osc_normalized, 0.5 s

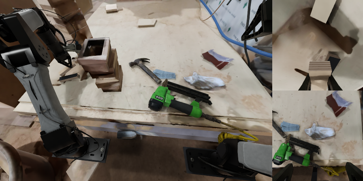R 280 -297 304, 45 0 -89, -2 -100 -1, 92. L 408 469 67, -3 -6 -100, -73 -68 7, 29. Camera -21 11 460, 56 9 -82, 10 -99 -5

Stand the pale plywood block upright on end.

[0.000, 0.000, 0.000, 0.000, 0.000, 0.000, -1.00, -0.036, 0.262, 0.050, -0.224, -0.407, 0.679, 0.62]
